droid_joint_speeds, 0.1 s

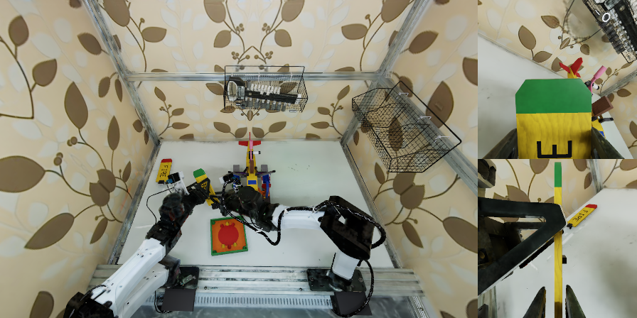R joints 60 103 55 35 -2 25, 254 151 188, 45 86 -24, 75 -50 -43, 17. L joints -18 43 16 17 1 -41, 297 200 218, 93 -34 -17, -16 -75 64, 62. Camera -124 31 871, 64 3 -77, 2 -100 -2

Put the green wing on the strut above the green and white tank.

[0.00, 0.00, 0.00, -0.01, 0.01, 0.01, 0.86, 0.02, -0.03, -0.01, 0.00, 0.04, 0.01, 0.79]
